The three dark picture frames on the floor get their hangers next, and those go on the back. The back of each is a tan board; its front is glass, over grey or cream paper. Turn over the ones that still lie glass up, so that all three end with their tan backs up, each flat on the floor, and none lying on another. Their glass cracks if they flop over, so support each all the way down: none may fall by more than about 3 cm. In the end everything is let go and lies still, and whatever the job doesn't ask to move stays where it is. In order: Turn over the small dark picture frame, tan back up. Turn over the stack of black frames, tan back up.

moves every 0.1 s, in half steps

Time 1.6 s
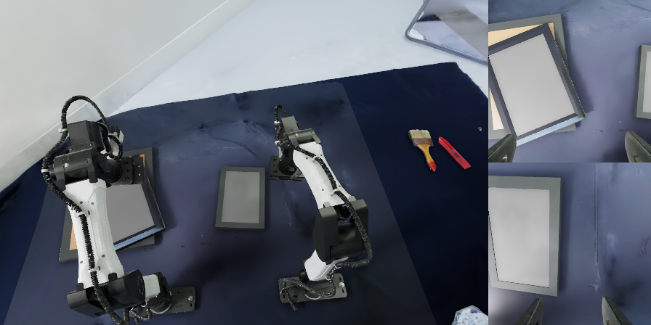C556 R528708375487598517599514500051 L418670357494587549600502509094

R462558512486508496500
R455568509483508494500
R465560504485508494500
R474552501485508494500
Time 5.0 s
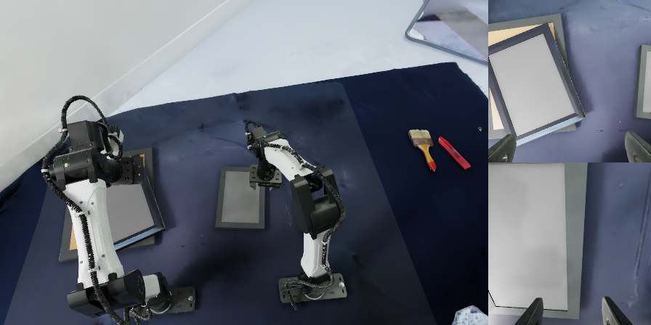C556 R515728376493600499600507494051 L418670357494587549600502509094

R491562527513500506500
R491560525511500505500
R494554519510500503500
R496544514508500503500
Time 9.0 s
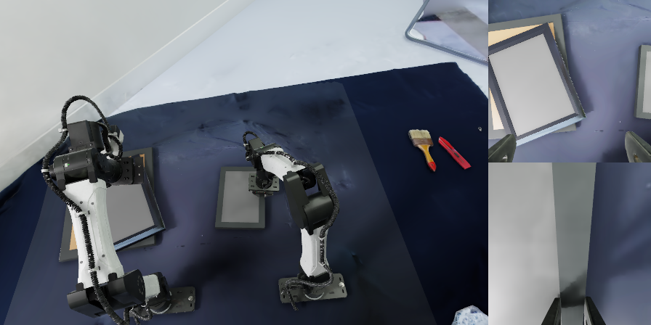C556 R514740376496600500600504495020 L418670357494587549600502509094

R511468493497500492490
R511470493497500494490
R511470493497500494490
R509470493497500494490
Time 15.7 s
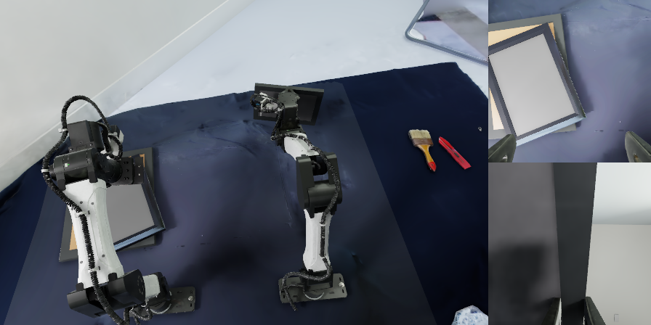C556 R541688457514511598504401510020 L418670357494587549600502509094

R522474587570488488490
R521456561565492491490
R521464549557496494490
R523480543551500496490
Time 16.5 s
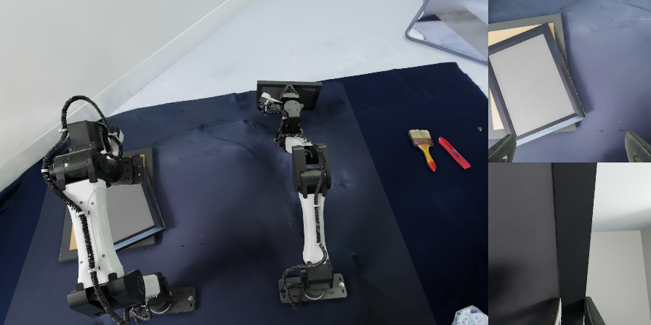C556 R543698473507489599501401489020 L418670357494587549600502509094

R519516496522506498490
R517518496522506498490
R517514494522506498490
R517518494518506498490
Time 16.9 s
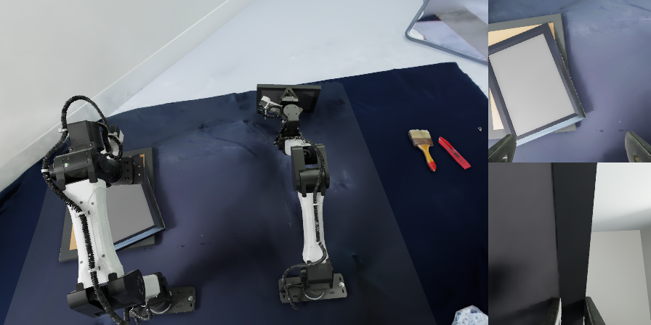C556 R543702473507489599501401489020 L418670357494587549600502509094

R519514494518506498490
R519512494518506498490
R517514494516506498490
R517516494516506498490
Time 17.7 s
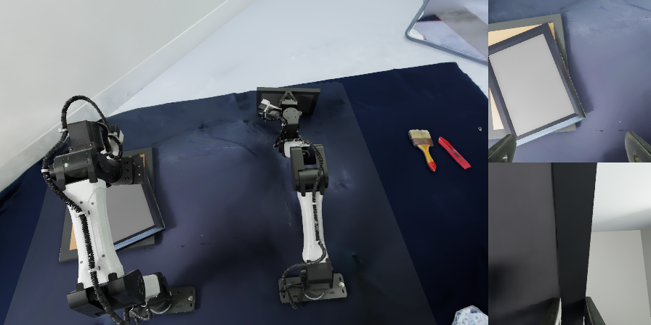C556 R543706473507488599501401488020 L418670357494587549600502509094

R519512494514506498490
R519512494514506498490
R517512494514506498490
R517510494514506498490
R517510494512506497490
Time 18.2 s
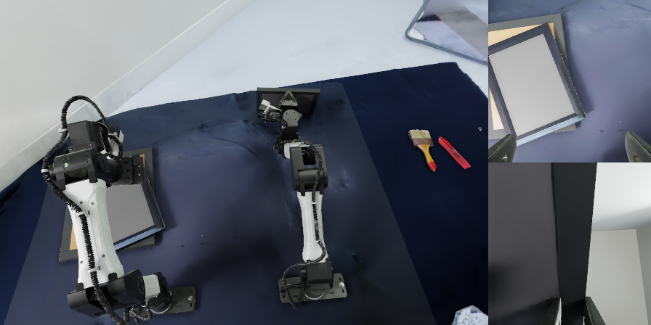C556 R543706473507485599500401485020 L418670357494587549600502509094

R517508496508504499490
R514506498
R510506499
R506504499
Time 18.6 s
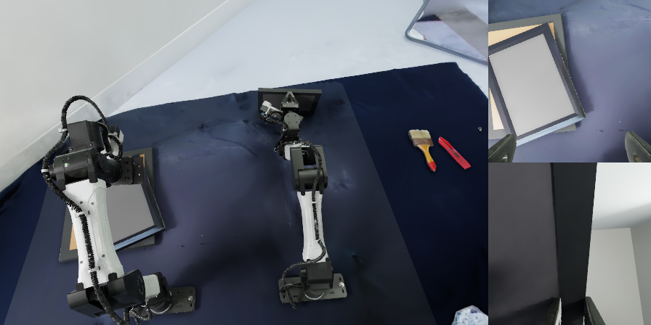C556 R544707473508481598500402481020 L418670357494587549600502509094

R504504500
R502504500
R502504500
R502504500
R502504500
R502504500
hold
R502504500
R502504500
hold
R500504500498502500540
R500504500498502500540
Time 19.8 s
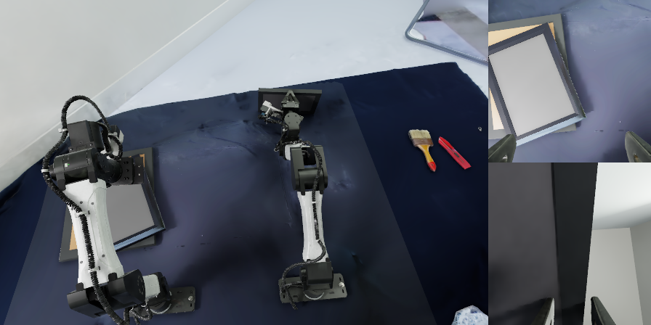C556 R545707473508481598499402481045 L418670357494587549600502509094

R500504500498502500534
R496504500498500500509
R494504499
R492504499
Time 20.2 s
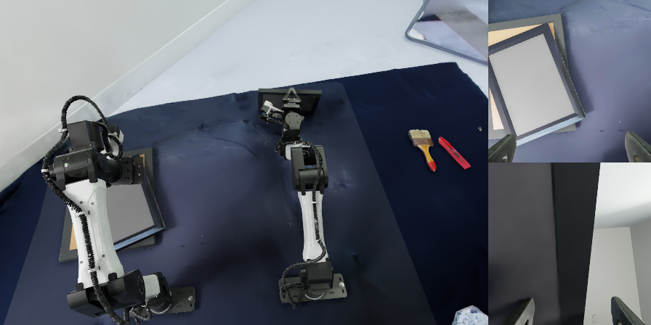C556 R546707473509481598499402481066 L418670357494587549600502509094

R494504499
R494504499
R495528491482500502500
R494550481466500502500
R495560471451500503500
R496534467451500505500
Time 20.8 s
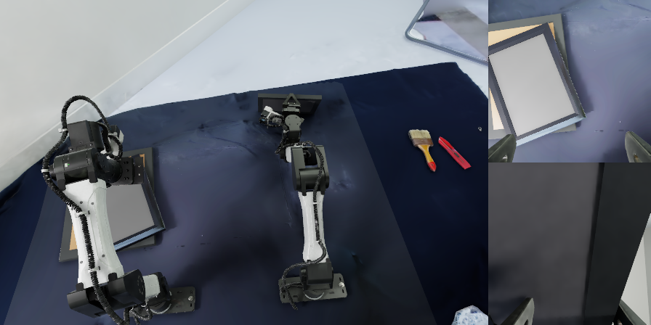C556 R546713471509490599498400491066 L418670357494587549600502509094

R496544465443500506500
R494554461439500507500
R493566455435500509500
R491578451432502511500
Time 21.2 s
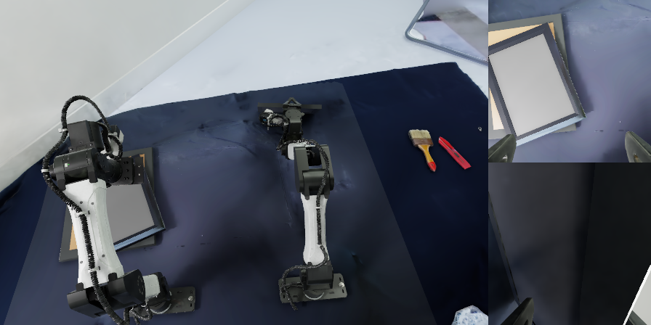C556 R546719466510518598499402518066 L418670357494587549600502509094

R490578445434502511500
R492556443440502511500
R492522447453502511500
R489502453460502512500
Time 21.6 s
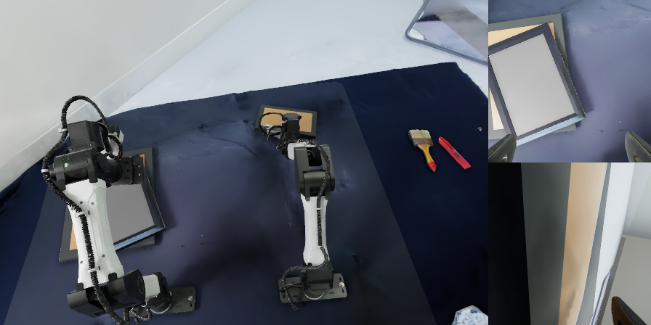C556 R546736458510548587501412548067 L418670357494587549600502509094

R487492468473502511500
R486492484479500512500
R485492494487500511500
R484494498495500511500
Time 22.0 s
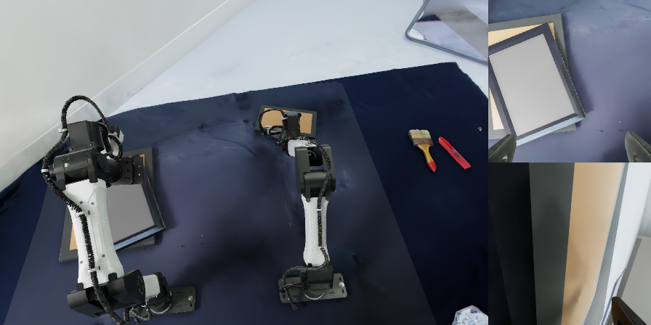C556 R546738455511558581504418557066 L418670357494587549600502509094

R483488486499498510500
R483486472503498508500
R481486454501498508500
R479486437499498508500
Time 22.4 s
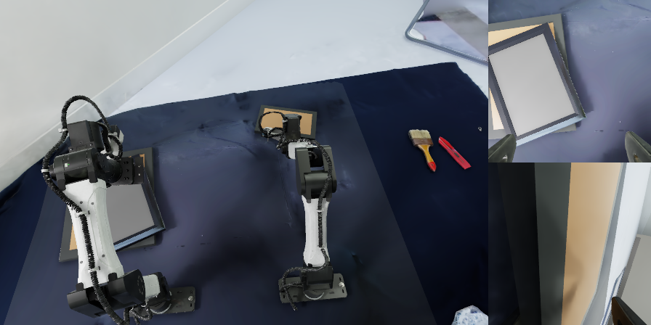C556 R546737452511557582505418556066 L418670357494587549600502509094

R476488425495498508500
R475490417493498507500
R483472414483502512527
R491456415474508517527
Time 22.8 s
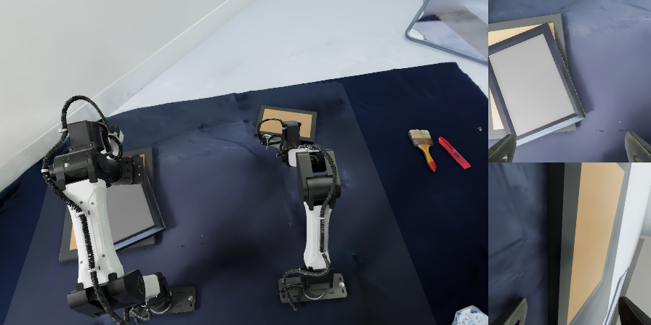C556 R545735441510559580506420559085 L418670357494587549600502509094

R494460429472508517515
R496456425473512521500
R498448425477516526500
R498440425481518528500
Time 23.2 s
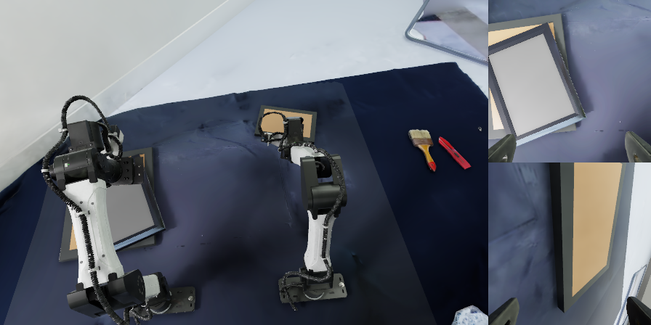C556 R545728433510567573516426566092 L418670357494587549600502509094

R501428422484520532500
R503428418484524534500
R501436418484522534500
R502440414482524536500
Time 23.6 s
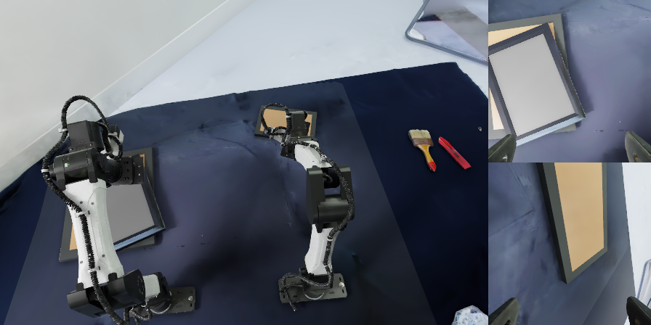C556 R546717425510571570531431565092 L418670357494587549600502509094

R504440412482526538500
R503446420484524534500
R503436422488526537500
R501428420490528539500
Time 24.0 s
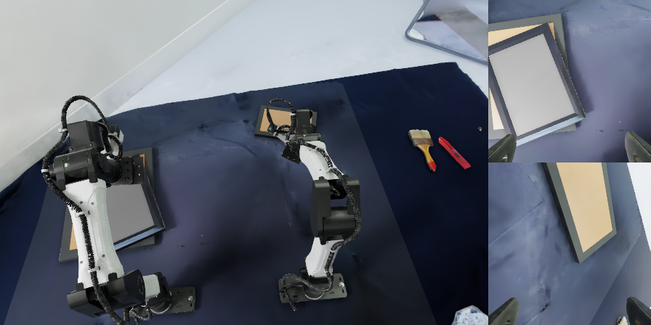C556 R548710415510576564547440564092 L418670357494587549600502509094

R500434432492524535500
R502428430492526537500
R501428422491530541500
R499444434492524533500
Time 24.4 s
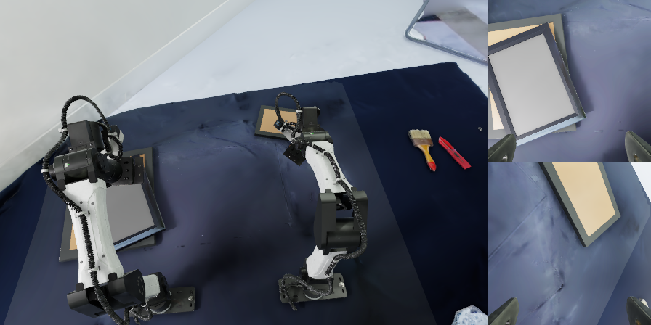C556 R550703407508579561563449559092 L418670357494587549600502509094

R498446431492524533500 L492524517494494497465
R495448433490522533500 L486548533491486495465
R498450431490524533500 L481564544487482494482
R498444425490526533500 L479580548481480494500
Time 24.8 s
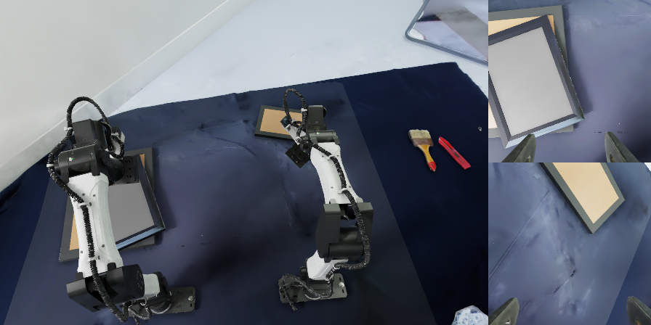C556 R551699401507582557573457553092 L417675360495589544599499513060

R497442421492528535500 L479580548481480494500
R497446423490526533500 L481574542482480496500
R497446421490528533500 L484578538480480496500
R495448419488528535500 L484580538478480498500
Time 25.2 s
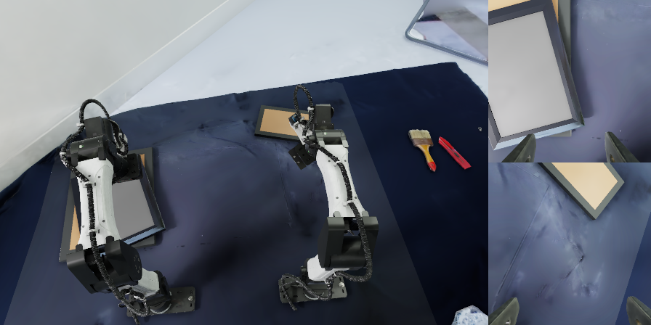C556 R553692392505585553584468543092 L415688366495594532597497523060

R495452421488526533500 L484578536478480498500
R495450417488528533500 L484584534476480497500
R493450415488528533500 L484588532474480499500
R491452417488526533500 L487582527474482499500
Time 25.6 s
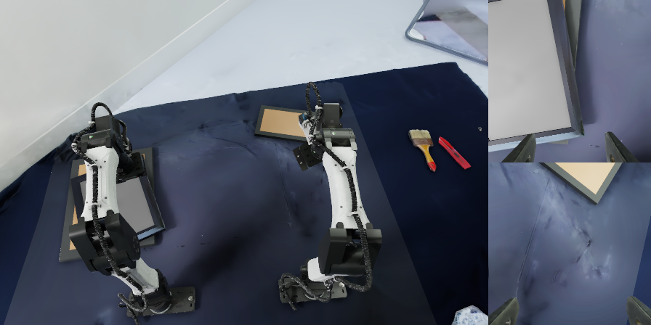C556 R554687384503587549592479532092 L412700372495598520595498531060

R491450415486528533500 L487584527474480499500
R489452414486528533500 L485578526474480501500
R489454416487526531500 L487568527477482504500
R486466428489518525500 L489542523485488504500
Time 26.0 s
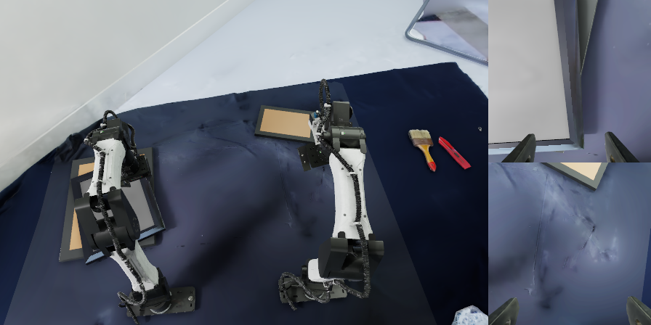C556 R556682378501589546597488521093 L411712375496600507592501539060

R486464442494516521500 L492530521489490505500
R487462454498512520500 L490522521491492505500
R490456463502512518500 L492528521489492505500
R492458467504512517500 L494530515487494505500
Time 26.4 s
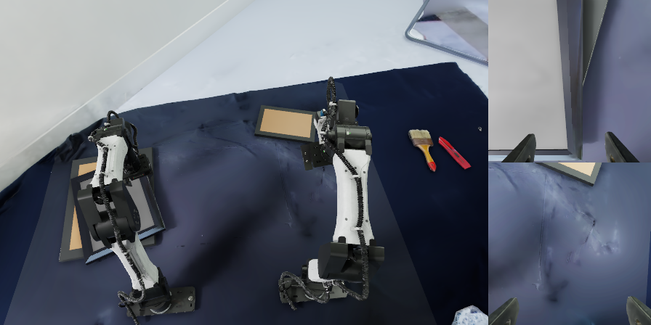C556 R557677374500589545599493514093 L410718379496600502590503543060

R490464467502510516500 L495526511488494503500
R488468466502508516500 L495518509490496503500
R487468468502506514500 L495516508492496503500
R487470468502506514500 L496518504490496503500
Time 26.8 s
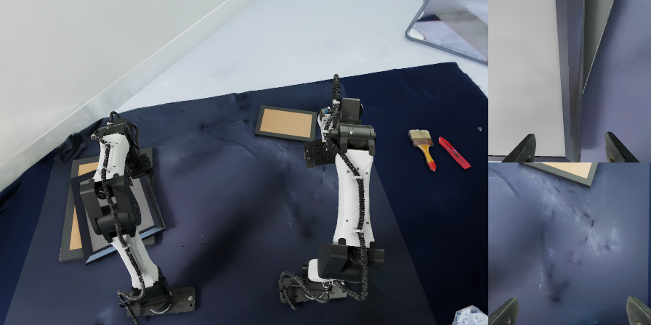C556 R557675374499588547599495510093 L409721381496600500590504544060

R487470468502506514500 L496520504489496505500
R487472470502506514500 L496518504489496505500
R485476470501504512500 L498512500490498503500
R483478472501502512500 L500506498492498503500
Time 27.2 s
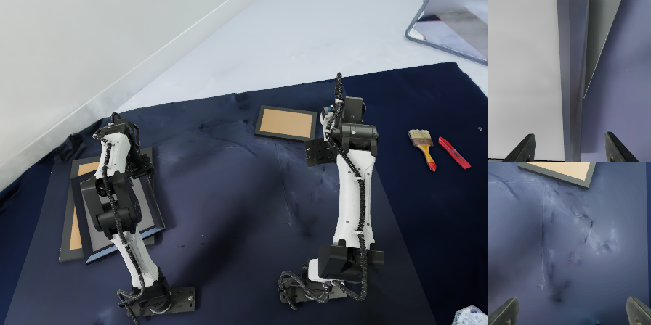C556 R558673374499588548600496508093 L408723382496600498589505545060

R483482472501500512500 L500504496494500503500
R483484472501500510500 L501504494492500503500
R485484472501500510500 L501504494492500503500
R485484472501500510500 L503504492492500503500
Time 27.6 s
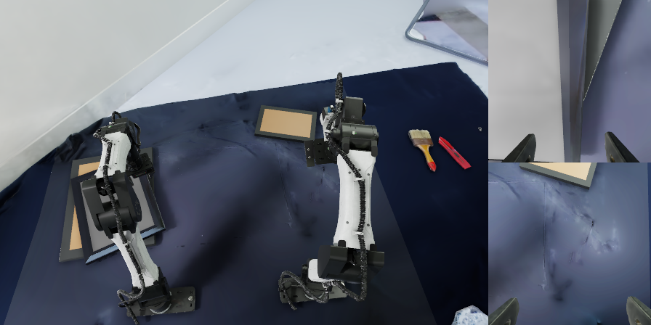C556 R557673373498588547600498508093 L408723383494600498589506545060

R487484476501500508500 L503504490492500501500
R490486483501502506500 L501502488494500499500
R493494491 L499500492
R496502498 L499500494
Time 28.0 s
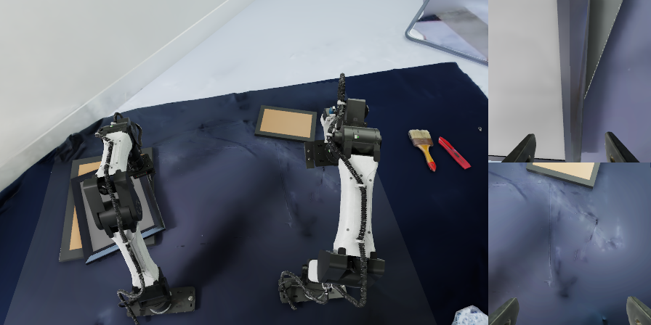C556 R556671370496587548600501507093 L409723382494600495589507545060

R500504502
R500504502
R500504502
R500504502
R502504502
R502504502
R502504502
R500504502
R502504502
R502502502 L497526512506500503500
R502504502 L494548519510500503500
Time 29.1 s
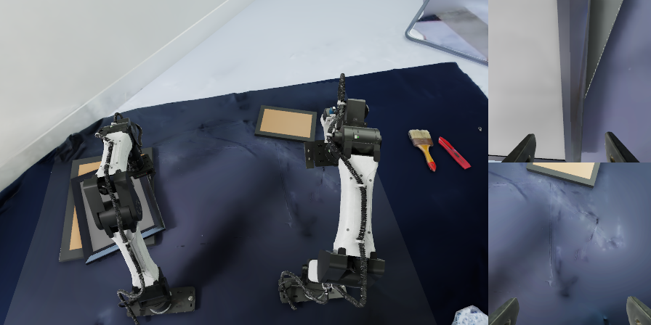C556 R556671370495587548600502507093 L409724382494600495589507545060

R502502502 L491564525514498504500
R502504502 L491554529514498504500
L491546525512498503500
L494540517508500503500
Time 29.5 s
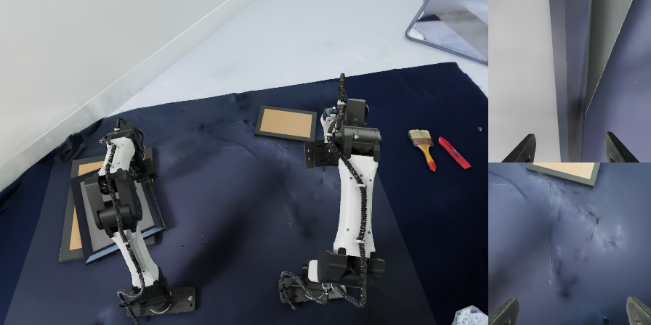C556 R556671370495587548600502507093 L408731383493600499589507545060

L498544504502500500500
L498542500
L498532502
L498528500500498500500
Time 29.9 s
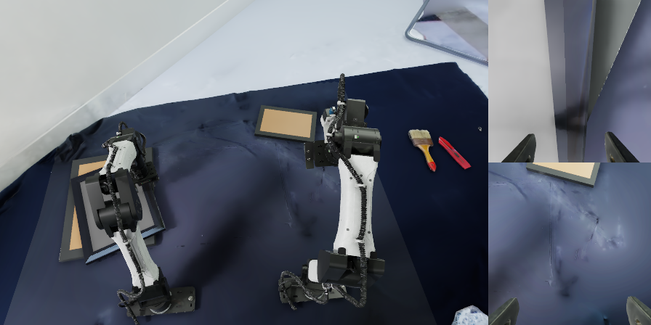C556 R556671370495588548600502507093 L409735382494600498589507545060

L500528500498498500500
L501530494
L501534490494500499500
L501530490
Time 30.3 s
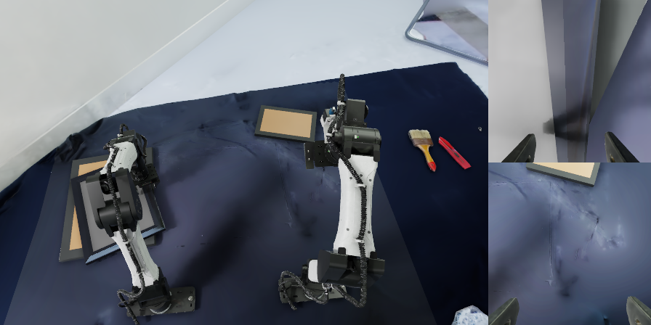C556 R556671370495588548600502507093 L409737381494600496589507545060

L498524498
L498520498
L498518500
L498518500
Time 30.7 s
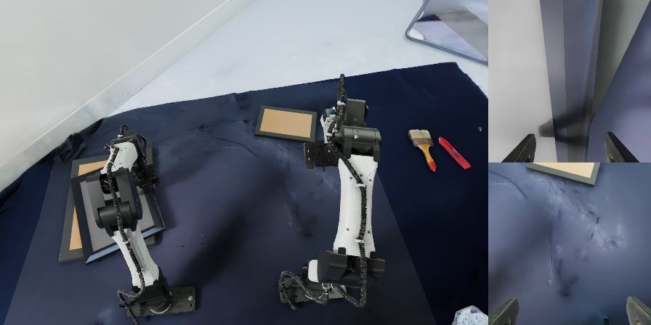C556 R556671370495588548600502507093 L409737381494600495589507545060

L498518500
L498514500
L498508502
L498508502
L498508502
L498508502
L498508502
L498508502
L498508502
L498508502
L498508502
L498508502
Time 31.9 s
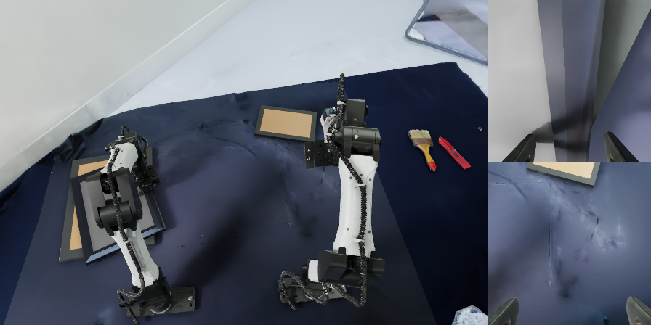C556 R556671370495588548600502507093 L409738381494600495589507545060

L498508502500500500460
L498508502500498500460
L504508502500498496474
L502510498498498498485
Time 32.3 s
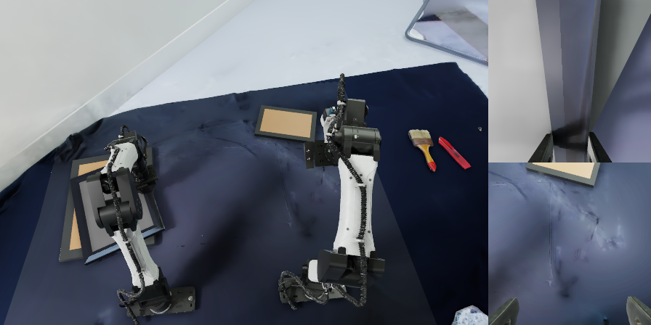C556 R556671370495588548600502507093 L408738381493600496589508545030

L502510498498500498485
L502510498498500498485
L508486485495500491490
L513462471492500485490
L517436472494498479490
L520412468497498473490
L528382465502494468490
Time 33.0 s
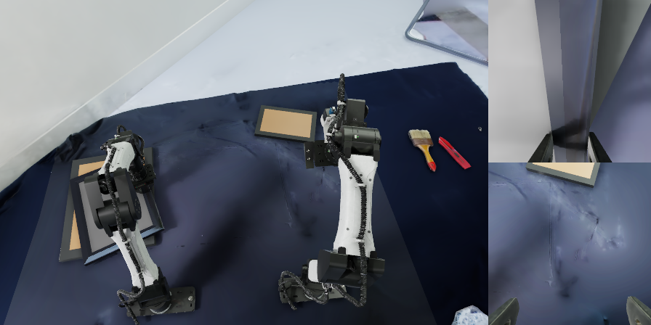C556 R556671370495588548600502507093 L408736380499600495589503545030

L535360458504492466490
L550332453510486465490
L547348455509488471490
L551334453515484472490
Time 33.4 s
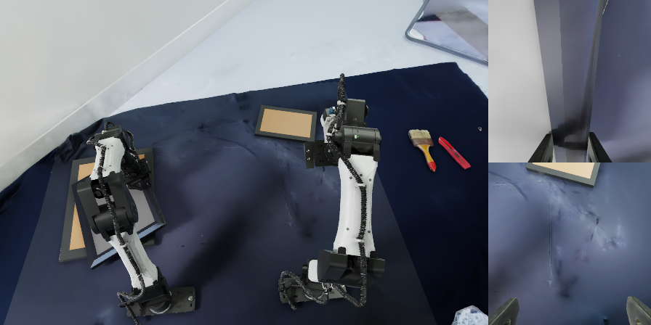C556 R556671370495588548600502507093 L413725378515599498586488550030

L538364464514486483490
L539352474524480485490
L548340481530474483490
L540356484529478489490
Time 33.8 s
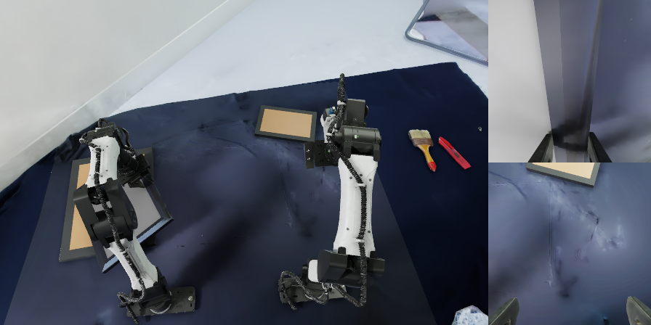C556 R556671370495588548600502507093 L418714376525597504579477557030

L551350492534474486490
L563350499536472484490
L585344516543472477490
L571366512538480484490
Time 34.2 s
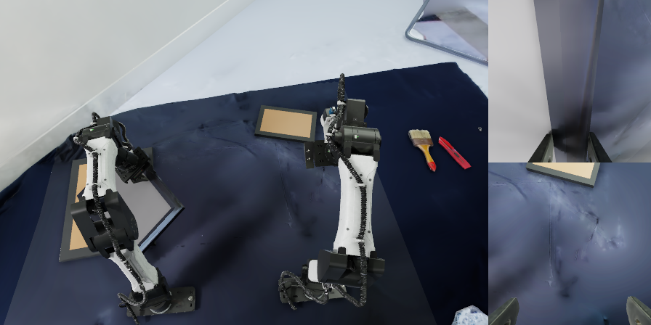C556 R556671370495588548600502507093 L423705377530594516570467564030

L583362527544482481490
L586358542549480477490
L569374534544484483490
L578360541551484478490
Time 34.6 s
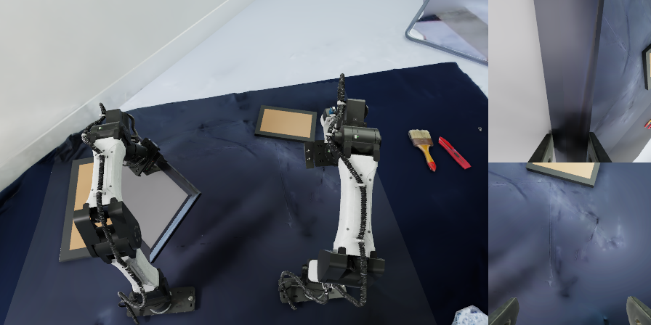C556 R556671370495588548600502507093 L435696382537588529559453566030

L572350542557482476490
L557364531551486479490
L561356533555486478490
L560352537557484474490
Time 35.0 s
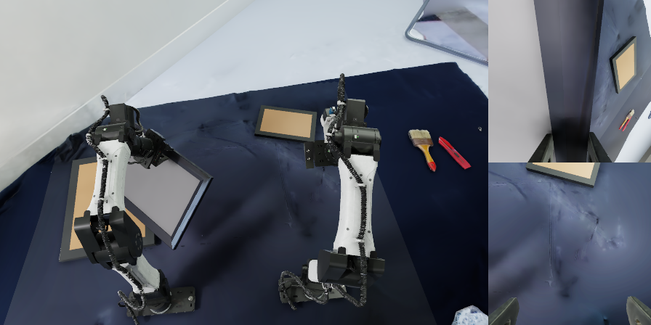C556 R556671370495588548600502507093 L441688389540581543549441565030

L551366528553490480490
L557352531559490476490
L542360521552494484490
L549350528561492481490
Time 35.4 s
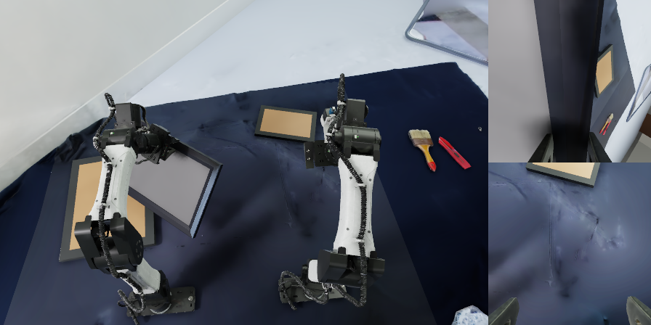C556 R556671370495588548600502507093 L446684393542573554538432563030

L542358519556496486490
L547344525562492483490
L538350518558494486490
L529356511553496490490
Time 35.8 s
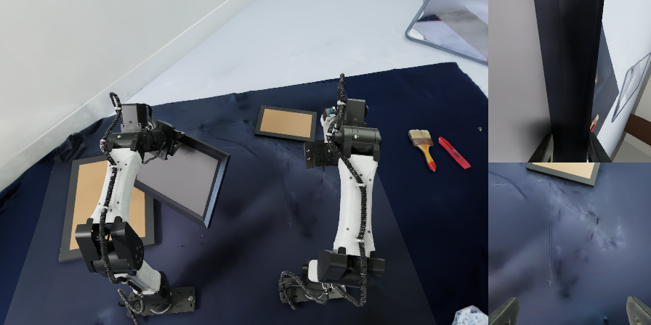C556 R556671370495588548600502507093 L451681397544566561531425559030

L532346518562492489490
L527350513559494491490
L525354507555498494490
L516354502553500496490
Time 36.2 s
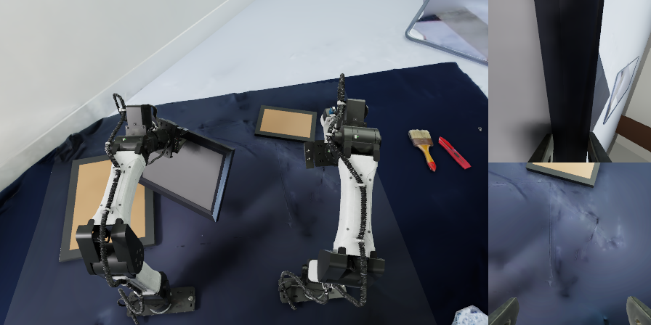C556 R556671370495588548600502507093 L453679399543562565526422557030

L510356497551500498490
L527342509561494491490
L527344507559496493490
L524352503555498492490
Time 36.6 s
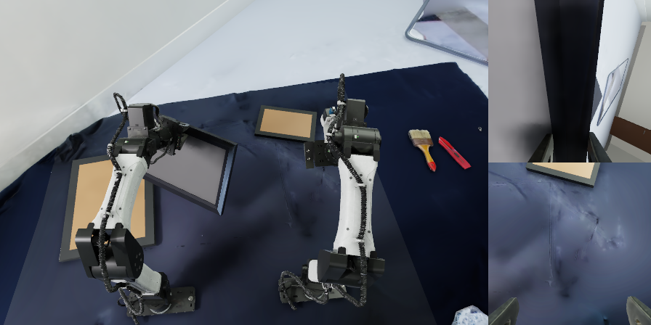C556 R556671370495588548600502507093 L456675401543556571523417551030

L527356513560492489490
L534358524566486483490
L549354532573482480490
L538350524568486481490
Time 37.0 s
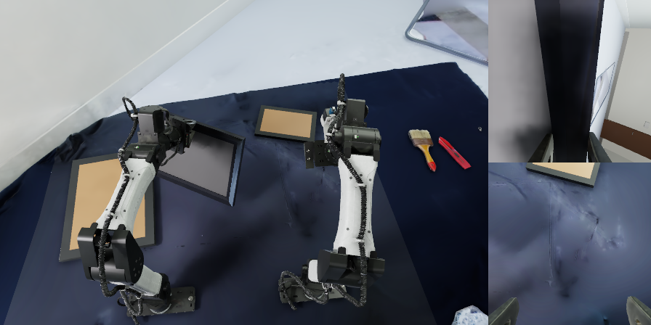C556 R556671370495588548600502507093 L462675404542548578517412545030

L517342514564490487490
L497342506557492490490
L492350499553494494490
L507352507560490489490
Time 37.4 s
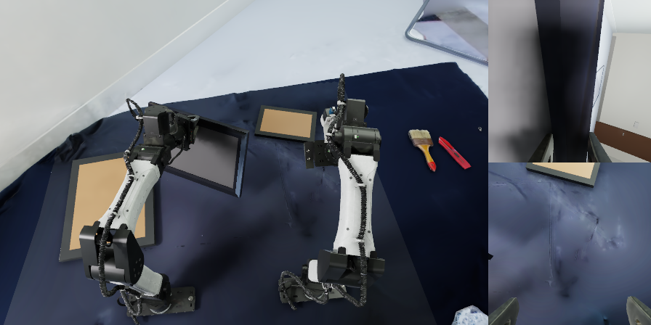C556 R556671370495588548600502507093 L463672407540541582513409539030

L525352515568484483490
L540354523577482478490
L546364523579480477490
L541366527579478475490
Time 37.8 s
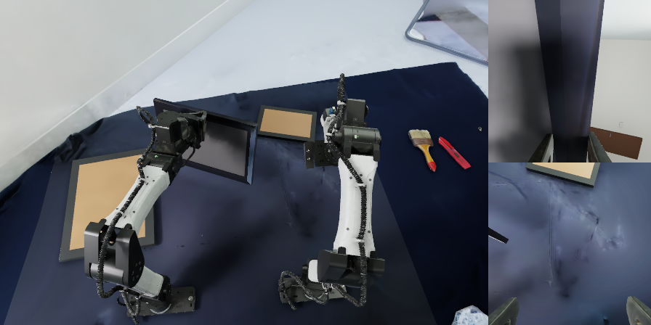C556 R556671370495588548600502507093 L470669410536525590507403524030

L533376530579476475490
L527390531577474474490
L523408525575474474490
L522412517573474476490
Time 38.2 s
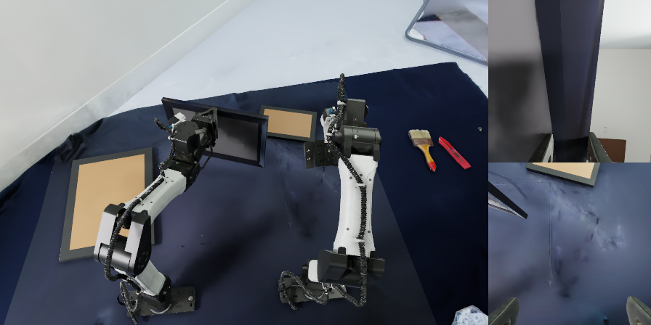C556 R556671370495588548600502507093 L477673416528507596501400507030

L525418513571476476490
L527418507571478478490
L516430500560484483490
L505442492550488487490
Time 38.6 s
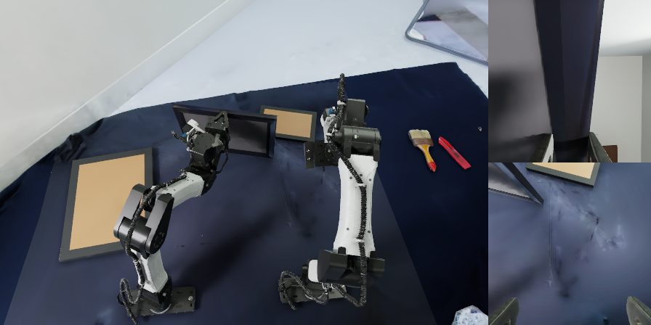C556 R556671370495588548600502507093 L484681420522495597498400496030

L493438487541492491490
L491438487539494490490
L495446487535496492490
L497450488533496492490
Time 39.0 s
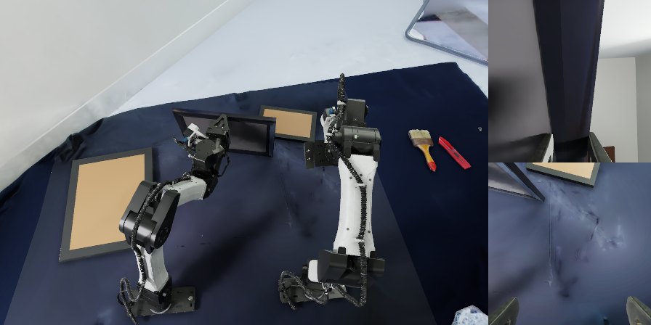C556 R556671370495588548600502507093 L483683420520490597497401490030

L497460490527496493490
L499468492523498494490
L501474492519498496490
L501478492517498496490
